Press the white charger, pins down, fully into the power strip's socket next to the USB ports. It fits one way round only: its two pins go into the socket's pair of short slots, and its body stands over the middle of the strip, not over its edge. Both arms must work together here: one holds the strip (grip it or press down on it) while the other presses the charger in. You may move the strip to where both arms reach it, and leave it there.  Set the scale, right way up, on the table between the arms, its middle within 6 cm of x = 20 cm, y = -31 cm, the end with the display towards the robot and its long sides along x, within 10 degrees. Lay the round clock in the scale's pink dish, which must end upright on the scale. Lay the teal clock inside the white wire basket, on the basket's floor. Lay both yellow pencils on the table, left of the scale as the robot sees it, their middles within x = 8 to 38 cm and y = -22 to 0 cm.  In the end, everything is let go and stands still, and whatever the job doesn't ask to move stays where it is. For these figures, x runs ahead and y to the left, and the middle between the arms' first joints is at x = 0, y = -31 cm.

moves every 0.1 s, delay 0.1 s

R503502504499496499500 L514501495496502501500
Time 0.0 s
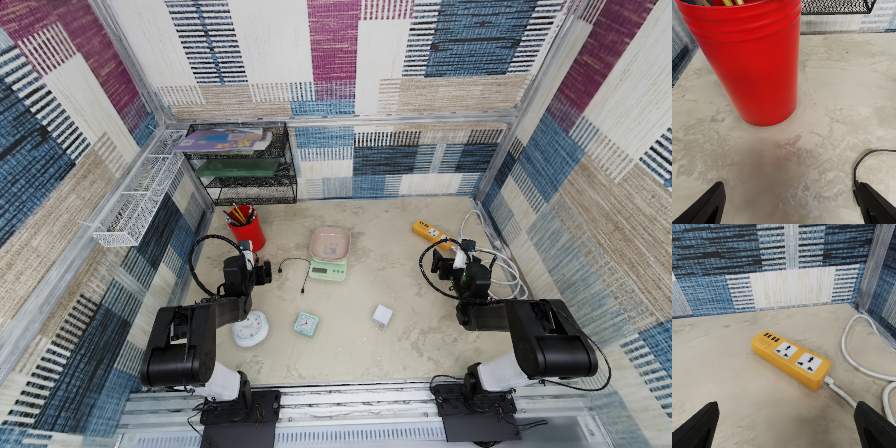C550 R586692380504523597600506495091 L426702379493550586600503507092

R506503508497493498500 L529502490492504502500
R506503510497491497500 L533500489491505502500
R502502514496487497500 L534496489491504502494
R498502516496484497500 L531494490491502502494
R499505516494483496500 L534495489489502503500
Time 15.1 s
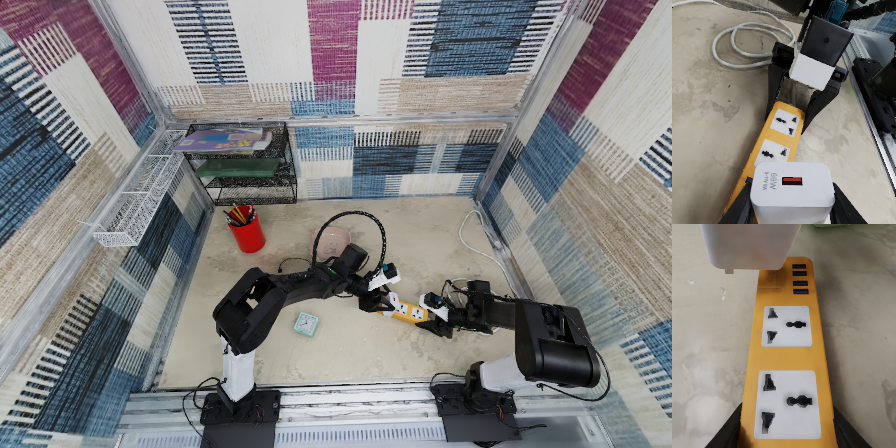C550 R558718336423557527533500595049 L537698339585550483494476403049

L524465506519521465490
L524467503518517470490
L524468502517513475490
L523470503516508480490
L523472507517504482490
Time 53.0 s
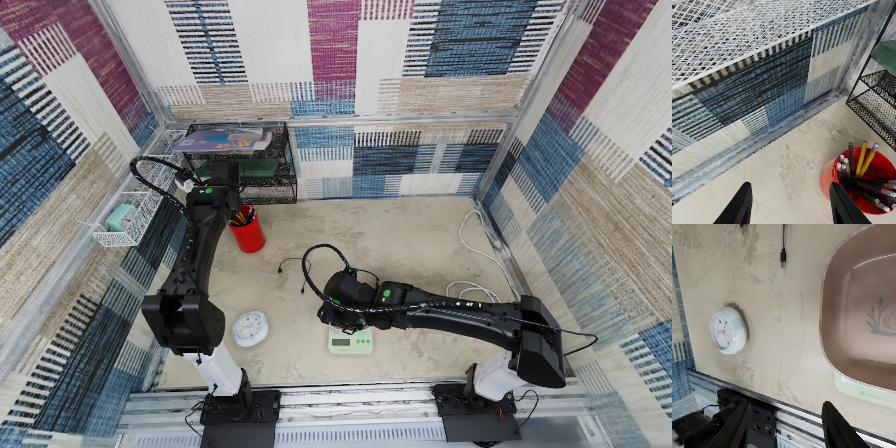C550 R487682324446580525582557495048 L402645386430558542553501585050

R447497497499503521500 L512528540503502499500
R458499498499502517500 L511521533503502499500
R460503498499502518506 L511523534502502499494
R460507499499502519506 L511521536503501499494
R455513497498502520500 L512524541504502499495
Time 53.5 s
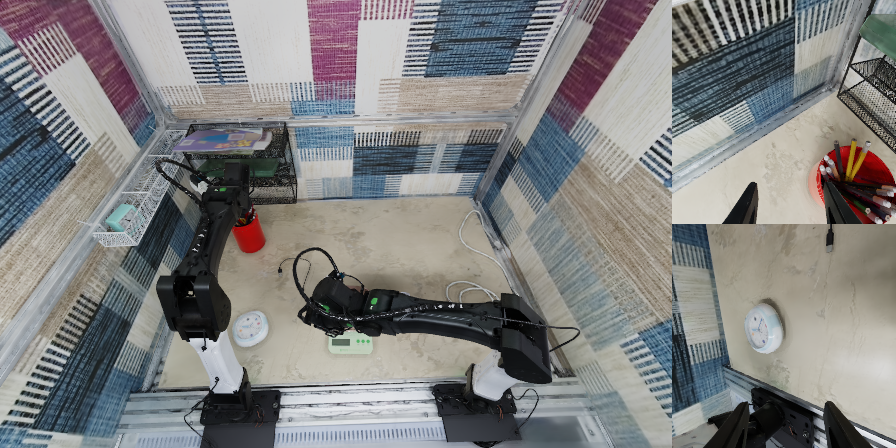C550 R475683323434571525572569492052 L403655395431559542553502585043

R463510497499502516500 L511518534504502499500
R463510498499502517500 L512518534503502499494
R461510499499502520500 L512516537504501499493
R457517498499502521500 L513521542504501499500
R467516498499502517500 L512521532503502499500
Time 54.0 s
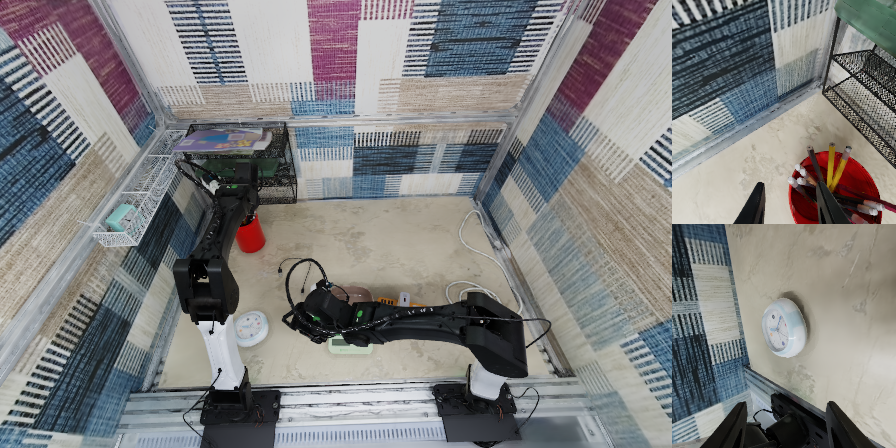C550 R463690322424561524560579488053 L406664406432560543554501584034

R467515499499501515505 L511521528502502499495
R467511503500501515505 L511515527503502499495
R466514504501501514500 L511514529503501499500
R468513503501501512500 L511516527
R470505503502501511500 L510512519
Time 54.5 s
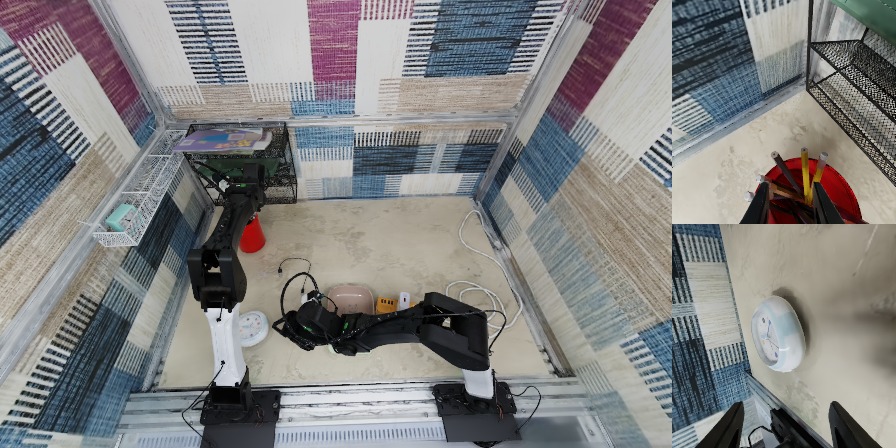C550 R454704322420556524554583485057 L407671415433560544554499584029

R472496504502501511500 L508508511
R476494504502501510500 L507502507
R480497503502500508500 L507501506
R483501502502500507500 L507501506
R485502502502500506500 L507502506
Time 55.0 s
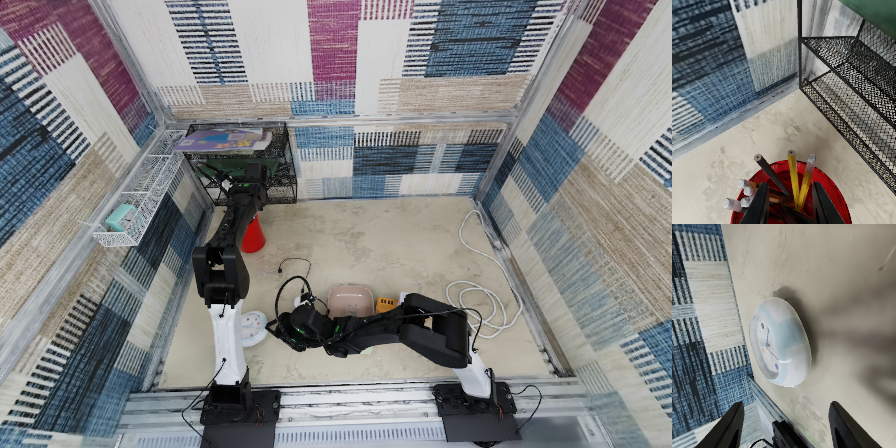C550 R448707323418552524550586485058 L408673418434561544554499584029

R485502502502500506500 L506503505
R485501502502500506500 L503505502
R485499502502501506500 L500504500
R488497502502501506500
R489496501502500505500
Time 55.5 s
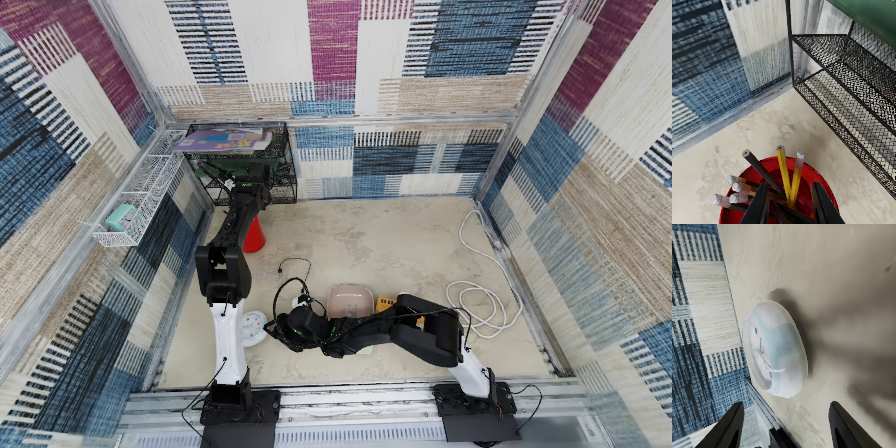C550 R446710324418552524549586485058 L410674419434560545555498583029

R490495500502500505500
R490495500502500505500
R492497500502500505500
R492497500501500505500
R493497500501500504500
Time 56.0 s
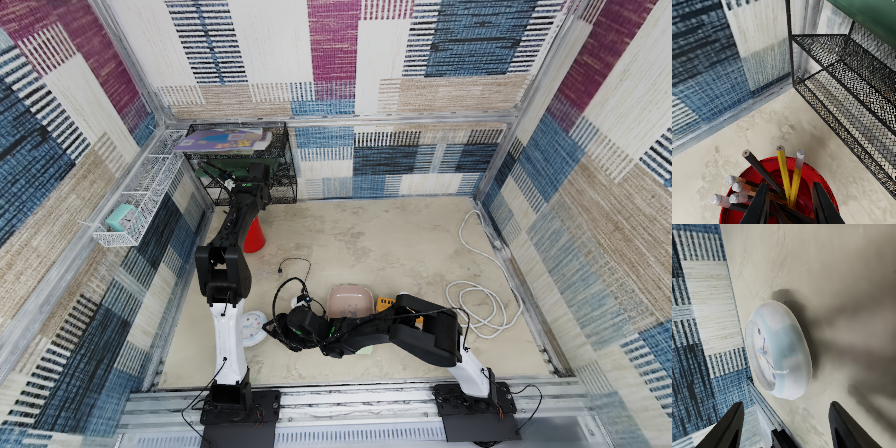C550 R445710324417550524548587486058 L410674419434560545555498583029

R494496500501500503500
R496495500
R498496501
hold
R501501501
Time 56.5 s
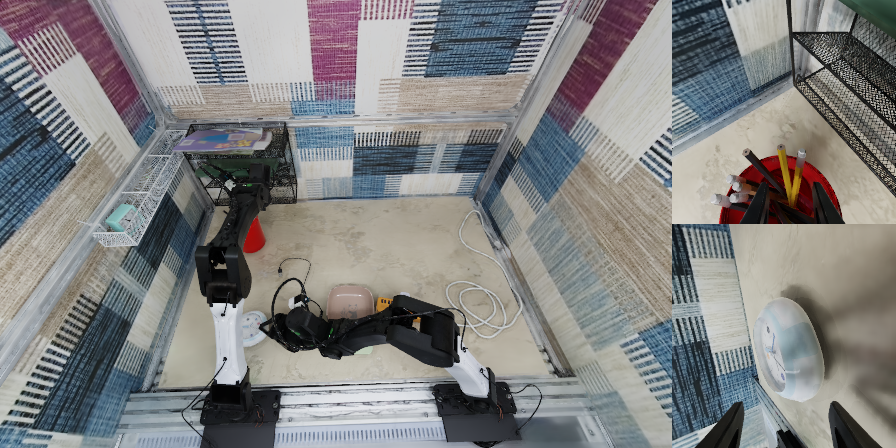C550 R444708324415547524545588487058 L410674419434561545555499583029

R501502501
R501502501
hold
R501502501
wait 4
R496508503500501500495 L493504504
R492515505501501500495 L486509508501499500500
R489517505501501501494 L481515512
R489513505 L477521514500498500500
R488504505 L480522513
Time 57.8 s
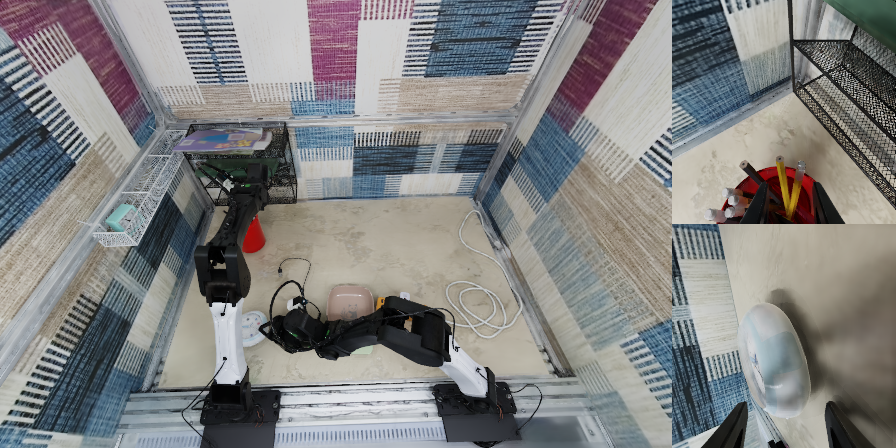C550 R441714325416548525546588486052 L407675421433559545554497584029

R489500505 L486518512
R490502504 L493506510
R491503504 L497499509502502499500
R491505504 L499500507
R492506504 L499500507
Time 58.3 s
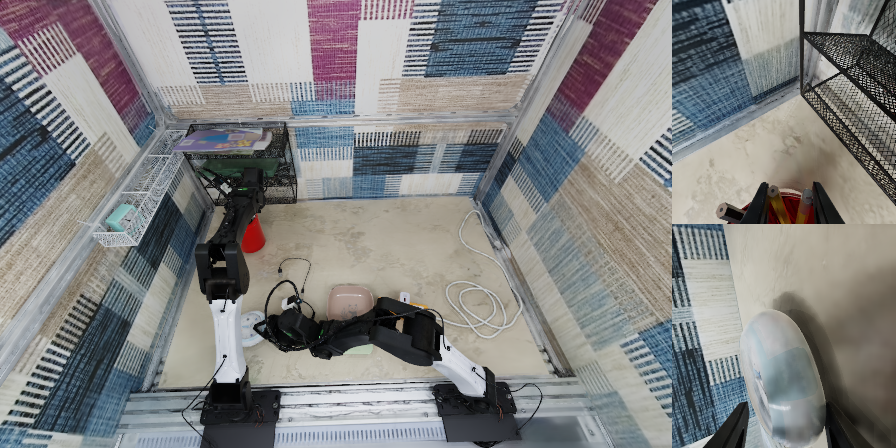C550 R436714326414545525543589487051 L402680423432559543552499585029

R496506503 L499500506
R500506501 L499500506
R502506501 L499500504
R502507501 L499500503
R502507501500501497495 L500500502500501499495
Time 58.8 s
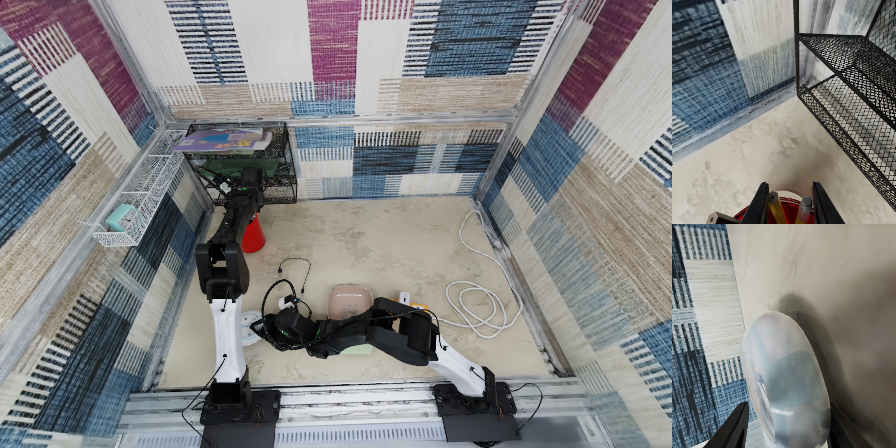C550 R434714327414544525542590487051 L402681424433559544553498585029

R503507500500501497495 L501500501500501500495
R503506500500500498490 L501500500500500500490
R502504500500500498490 L500500499500500500490
R502503500500500499490 L500501499500500500490
R502503500500500499495 L500501499500500500492
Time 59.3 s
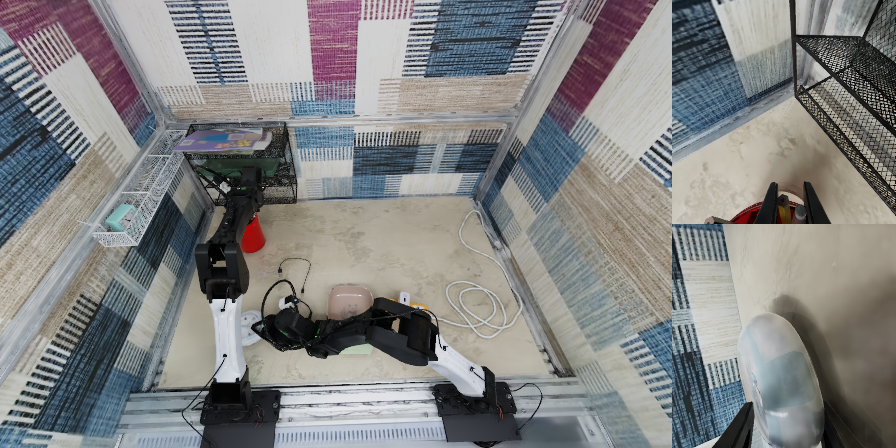C550 R434715327415545526544589487044 L402680425433560545554497584015

R502503500500500499495 L500501499500500500493
R502503500500500499495 L500501498499500500495
R501503500500500499505 L500501498499500500495
R502503500 L500502498499500500495
R501503500 L500502498499499500495
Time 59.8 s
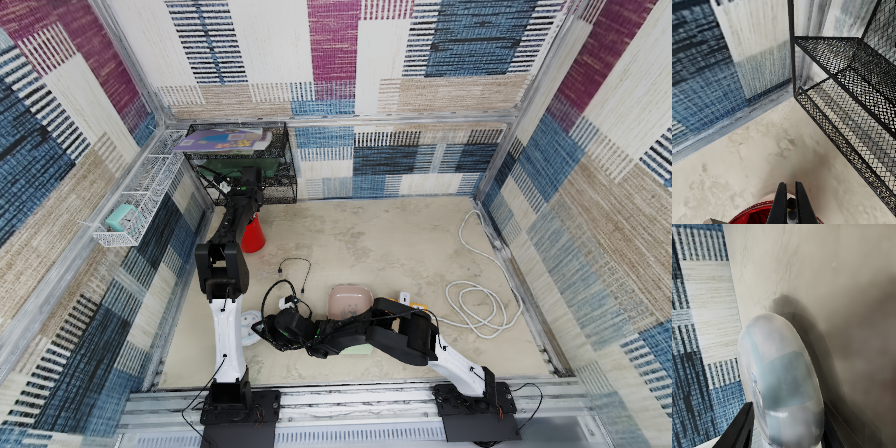C550 R434715327415545526544589487043 L402680425433559545554497584005

R501503500 L500502498499499500495
R502503500 L500501498499499500505
R501495500 L503497498501500503500
R502488500 L506492497503500505500
R502488500 L506492497503500505500
R502489500 L504492499502500504500
R502489500 L505492500501501503500
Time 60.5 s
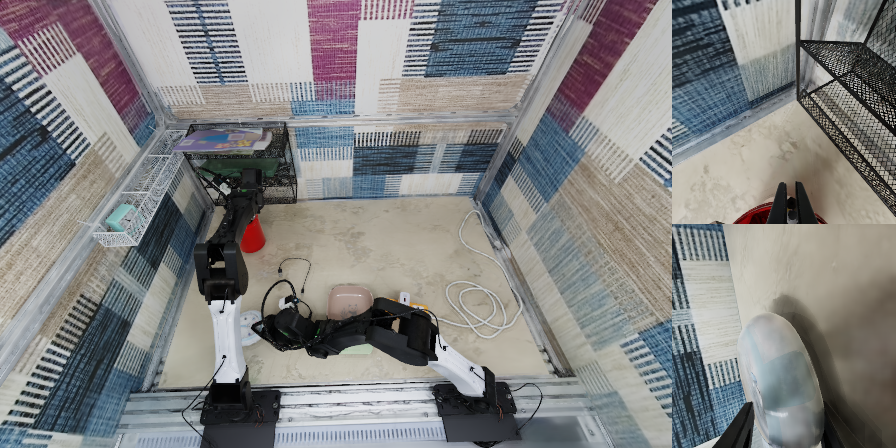C550 R434715327415545526544589487043 L402680424431557545553497585005

R502489500 L504493500
R501489500 L504493500
R500490500 L504493500
R498491500 L504493500
R497492500 L503494500
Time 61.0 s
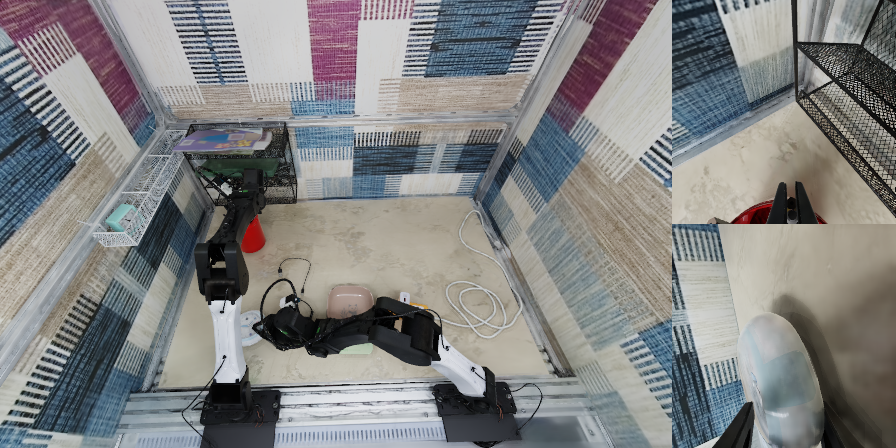C550 R436715327416549525547587486043 L402680424431556546554497584005

R497492500 L502494500
R497492500 L501495500
R497492500 L501495500
R497492500 L501495500
R497492500 L501495500
R497493500 L501495500
R497493500 L500495500
R497493500 L500497500
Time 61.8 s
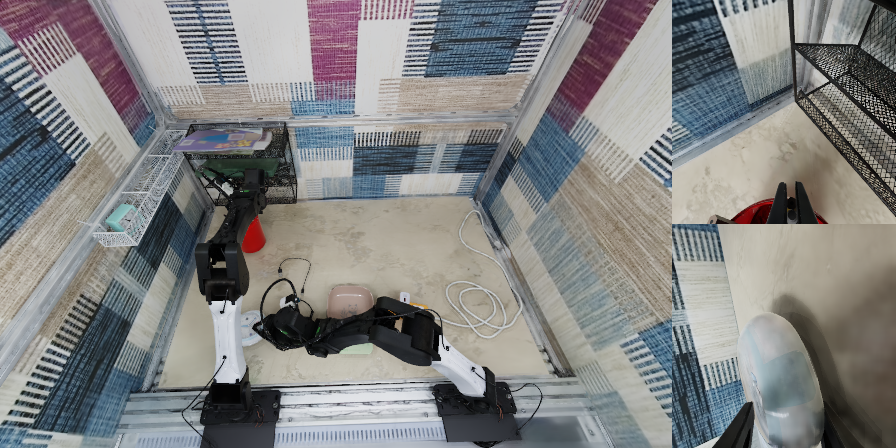C550 R436715327416549525547587486043 L403679424430555546554498584005

R497493500
R497493500
R497493500
R497493501
R497493501
R498494500
R498494500
